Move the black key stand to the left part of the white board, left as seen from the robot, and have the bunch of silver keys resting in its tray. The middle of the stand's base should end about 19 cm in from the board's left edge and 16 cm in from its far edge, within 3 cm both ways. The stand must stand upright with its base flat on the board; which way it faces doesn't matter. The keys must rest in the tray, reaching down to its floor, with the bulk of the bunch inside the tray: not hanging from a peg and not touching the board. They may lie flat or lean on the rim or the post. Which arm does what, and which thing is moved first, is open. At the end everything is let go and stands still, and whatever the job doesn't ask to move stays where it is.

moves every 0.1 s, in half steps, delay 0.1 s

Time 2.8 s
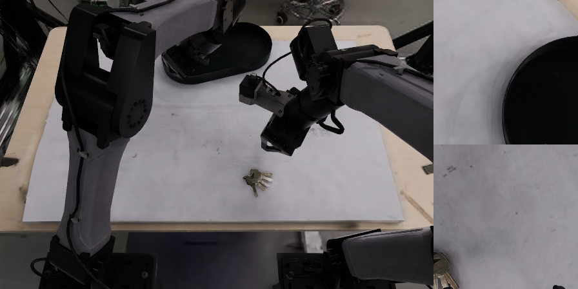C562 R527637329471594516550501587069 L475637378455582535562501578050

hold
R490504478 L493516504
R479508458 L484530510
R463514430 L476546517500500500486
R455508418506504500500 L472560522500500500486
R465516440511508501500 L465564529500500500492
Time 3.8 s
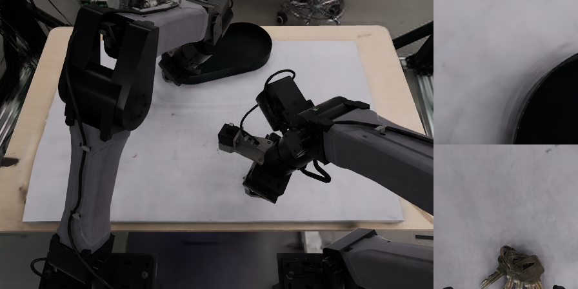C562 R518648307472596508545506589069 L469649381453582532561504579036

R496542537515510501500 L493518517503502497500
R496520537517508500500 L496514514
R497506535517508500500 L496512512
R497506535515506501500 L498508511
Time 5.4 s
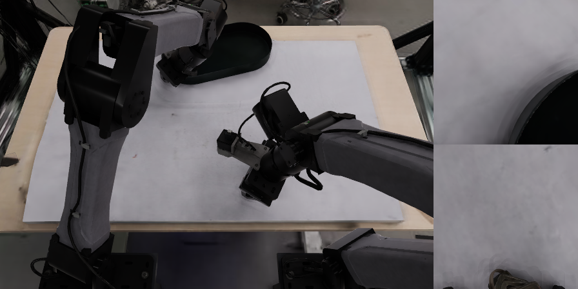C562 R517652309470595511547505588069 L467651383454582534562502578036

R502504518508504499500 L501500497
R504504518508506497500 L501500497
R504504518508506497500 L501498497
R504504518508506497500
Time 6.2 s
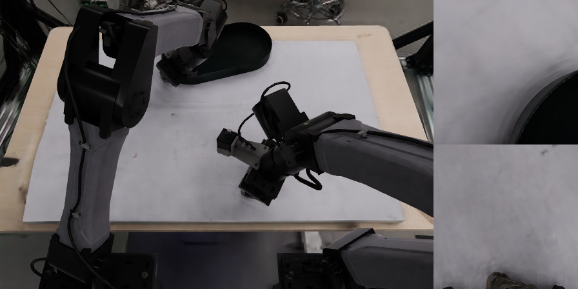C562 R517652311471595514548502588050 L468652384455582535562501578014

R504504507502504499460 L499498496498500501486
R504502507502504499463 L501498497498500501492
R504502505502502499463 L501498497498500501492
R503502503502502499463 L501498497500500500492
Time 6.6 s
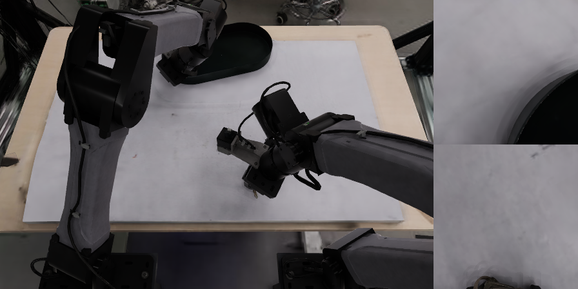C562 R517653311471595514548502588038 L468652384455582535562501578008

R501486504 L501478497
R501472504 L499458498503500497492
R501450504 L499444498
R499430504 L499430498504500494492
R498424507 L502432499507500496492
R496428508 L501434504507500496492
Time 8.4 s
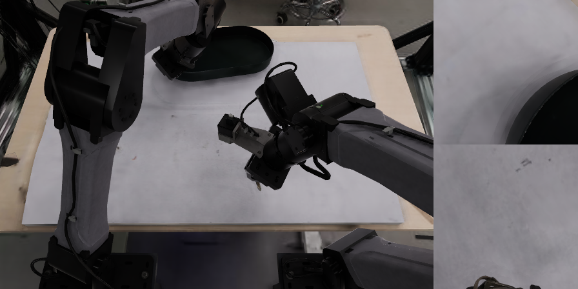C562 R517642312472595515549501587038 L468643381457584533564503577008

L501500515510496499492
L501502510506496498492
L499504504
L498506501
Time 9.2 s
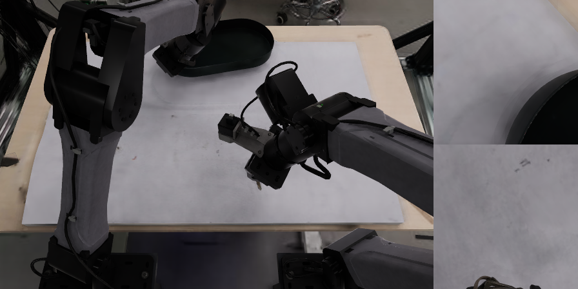C562 R517642312472595515548501587038 L468643383457583536563499578008

L499504498
L499504498
L500504500
L478504503498512501492
L458504508498524501492
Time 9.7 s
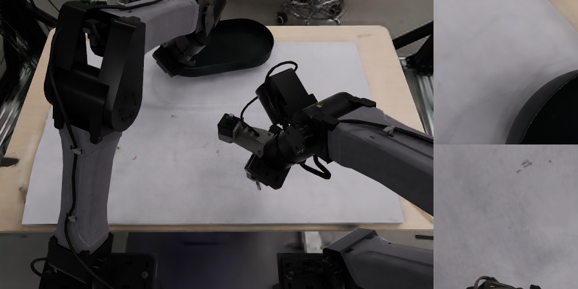C562 R517642312471595514548501588038 L467643383457583536563499578008

L420506515498548501492
L394500517496566501492
R477498512503504497490 L387494528499582498492
R457494523505506496490 L396490542503594497492
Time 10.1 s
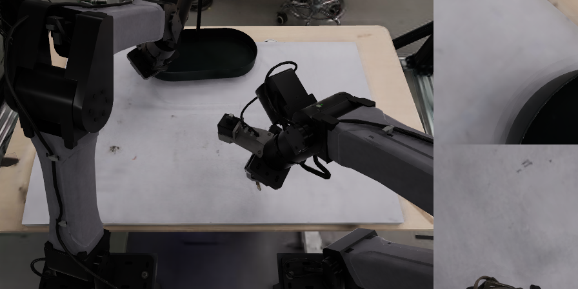C562 R517642312471595514549502587038 L448644384463583541575502566008

R416488546510514492490 L413494547504602494492
R393482564517522488490 L426498549504610494492
R375480579520530485490 L440502546503614490492
R374478588524536483490 L446504540502616489492
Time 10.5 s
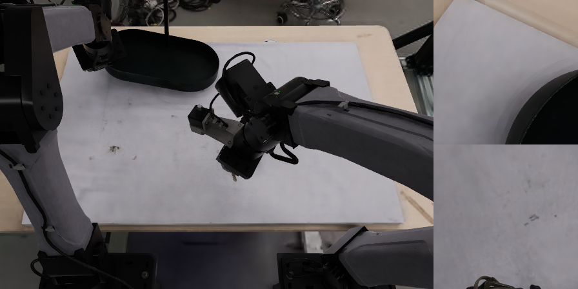C562 R499640319475595517548497588038 L422643389477584550593503537008

R378480588524538483490 L472508535502608487492
R383480585524538483490 L497520535501600485492
R404486571521536480490 L533558516495580485492
R425490558516534478490 L556594498485562482492
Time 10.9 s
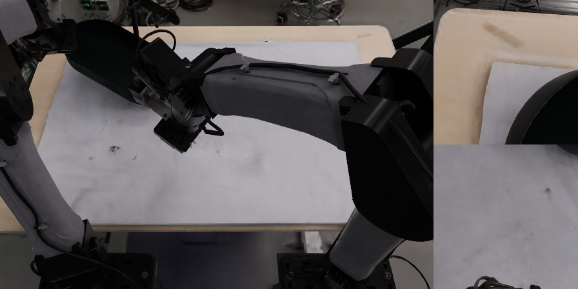C562 R473635334480593530558487580038 L405636396490579560599508506008

R460498537511528477490 L571608486483548481492
R484504522509524478490 L569602487485538480492
R512510504505518479490 L561596485487532486492
R522512497504514482490 L557602480485530488492
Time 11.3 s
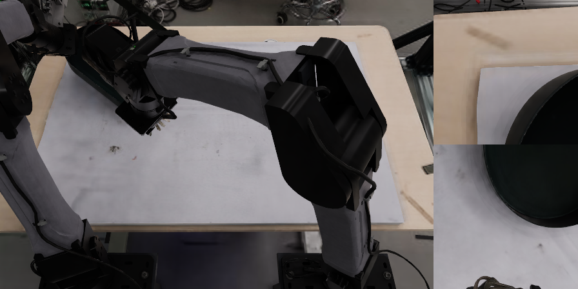C562 R463634340486592535564482574038 L407640397497580561600506497008

R525512493503510484490 L554602477483528489492
R523510494504508486490 L553602475483526489492
R520510495504506486490 L552600474481524488492
R520510495504506486490 L552598474481524488492
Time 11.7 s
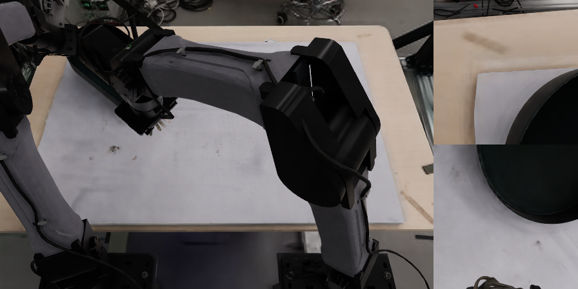C562 R465634339488593536566480573038 L408640397498579562600506495008

R516510497502506489490 L552598472481524488492
R512508498501504491490 L552598472481524488492
R508506499 L550590472481522488492
R504502501 L545564476483520489493
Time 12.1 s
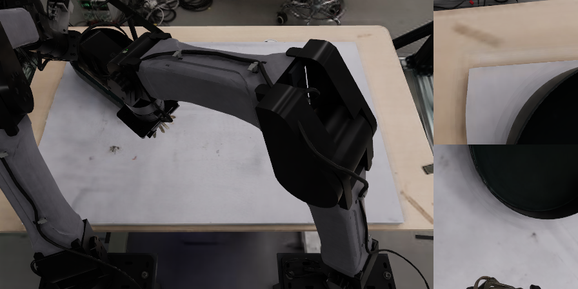C562 R467635339494593537566476571038 L410649396502581558600504492007

L535528486491516492493
L521512488494510496493
L510514486492506496493
L501514485492500496493
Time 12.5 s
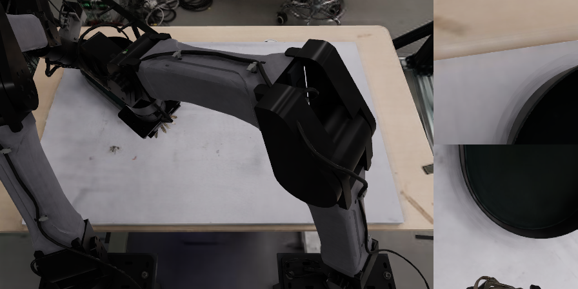C562 R467635339495593537566476571038 L414651396508582557599501485007

L497512486493498498493
L497510486493498498493
L496510489495498498493
L496508489495498498493
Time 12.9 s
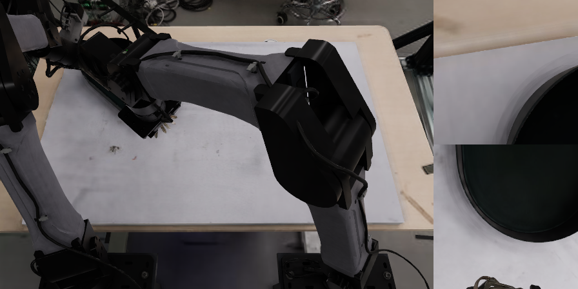C562 R467635339495593537566476571038 L415651395508582557599501484007

L499508490
L501508491
L501508491
L502508493
L502506493
L502506493
L502506493
L502506493
L501506496
R486502520 L501504496
R474504536 L501504496
R456510570500502500490 L501504496
R450518587 L501504496
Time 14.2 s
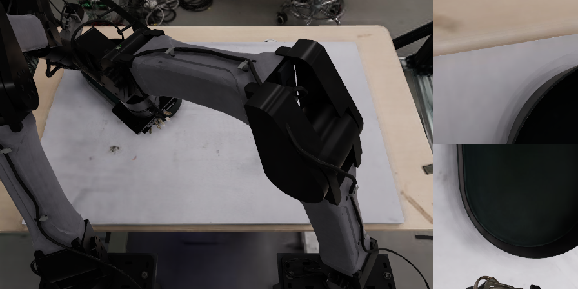C562 R461635344493592538566476571038 L415651395509582556599501484007

R460526588 L501504496
R479532575494502496490 L501504496
R497538547494502494490 L501504496
R502542531494500494490 L501504496
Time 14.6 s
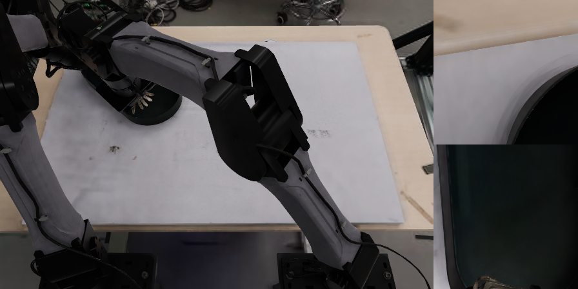C562 R452638358492591540568475569038 L415651395509582556599501484007

R505548520494498494490 L501504497
R505550520494498496490 L501504497
R505548520495500498490 L501504497
R504544524 L501504497
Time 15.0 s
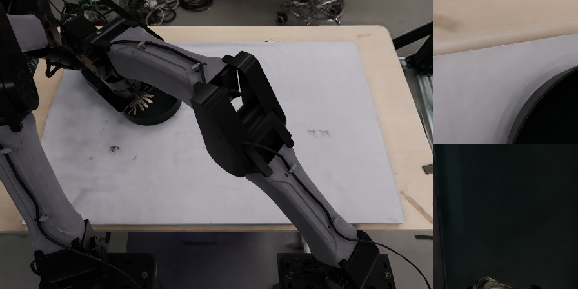C562 R452646359495593538567475570038 L415651395509582556599501484007

R501528521 L501504497
R500514519 L501504497
R498502518 L501504497
R498500518 L501504497
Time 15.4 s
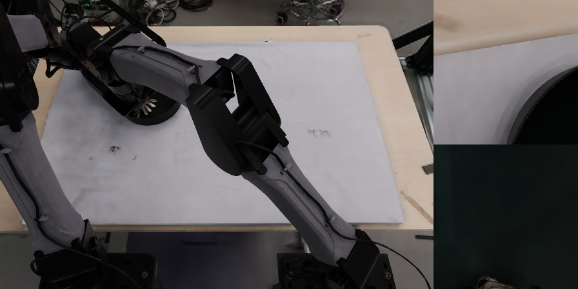C562 R452649360497593536567475570038 L415651395509582556599501484007

R500500517 L501504497
R501504515 L501504497
R502504512
R501504508 L501504497
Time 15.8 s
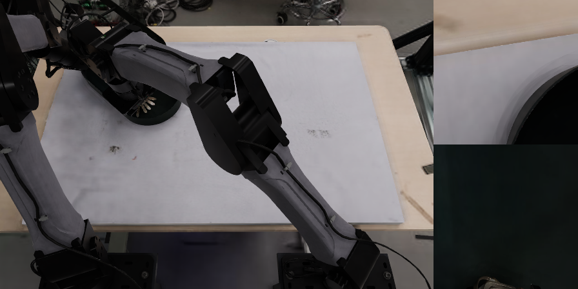C562 R452649362495593537567476570038 L415651395509582556599501484007

R501506502 L501504497
R499506498 L499504498
R501506497 L501504497
R501506497
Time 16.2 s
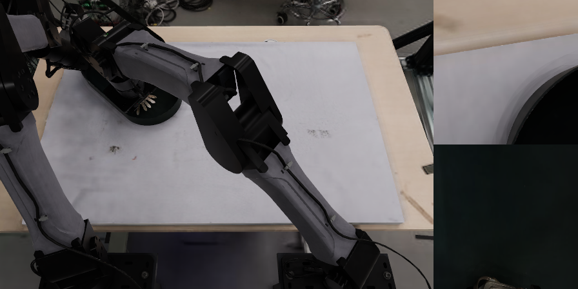C562 R452649362494593537567476570038 L415651395509582556599501484007

R501504497 L501504497
R501504497 L501504497
R501502497 L501504497
L501504497
L501504497
R501502497499500498514 L501504497498498501525
R501502497499500498514 L501504497498498501525
R501500497499500498513 L497502499498498501519
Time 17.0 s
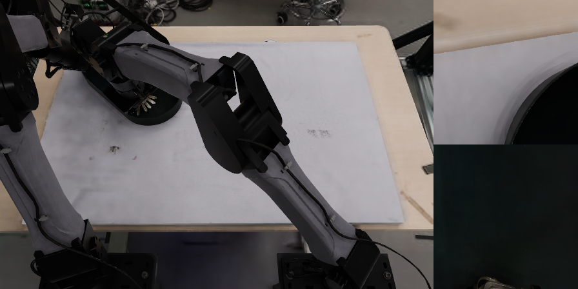C562 R452649362494593537567476570050 L415652394510582556599498484030

L494500502
L494500502500500506500
L494500502500500506500
L492500503500500506500
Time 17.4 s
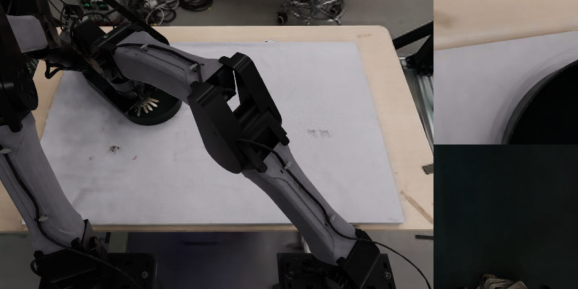C562 R452650362494593537567476570051 L415652394511582556599498484031

R504476499 L491480499500498506500
R503454497 L490460497500498506500
R513428476501500502500 L487430475500498506500
R524416454499498503500 L481398451500498506500
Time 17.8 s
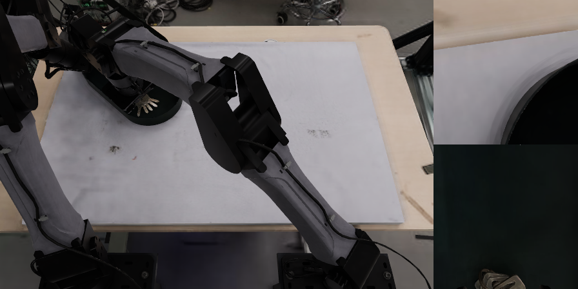C562 R451645363493592538568476570051 L416652393512584554599496484031

R550414411500498513500 L465366434504520507500
R559392382503498528500 L443338433515540507500
R546384381508498542500 L437336446523552507500
R517386403513498550500 L446344459525558506500
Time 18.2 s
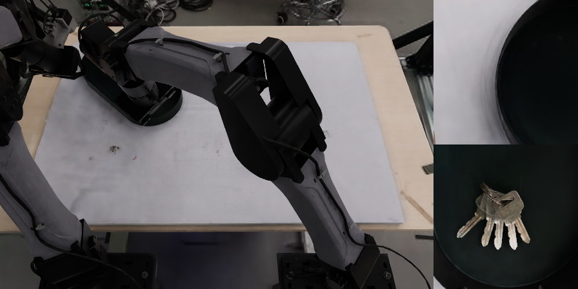C562 R466637345494594533566479572051 L409641377519588544597492476032

R497418436513500544500 L469366477526552508500
R496448453508500535500 L488382489525546506500
R492466475505502526500 L499408503525534506500
R489472487505502520500 L500420513525522506500
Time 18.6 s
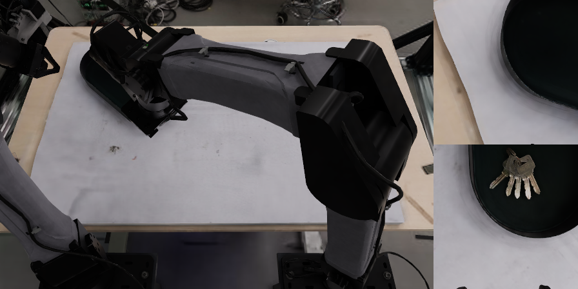C562 R468630336482592536568486572051 L405632371529586541590490457032

R485470494506502517500 L495430521524514509500
R489470493505500515500 L490432527527508510500
R491472492505500513500 L486430532527506510500
R490472491505500513500 L484430533527504512500
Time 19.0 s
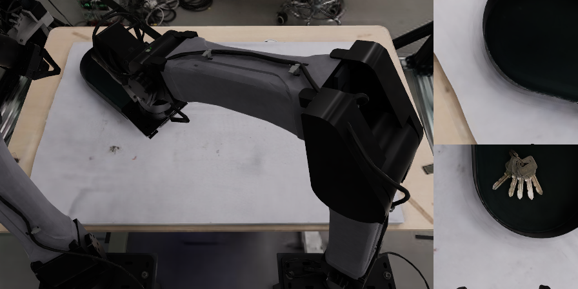C562 R467630336480591536568487572051 L407631370532586540588489453032

R491474492504500511500 L483434531525504511500
R492480496503500509500 L489448523520502508500
R497492499 L493466515515500506500
L495488510508500504500
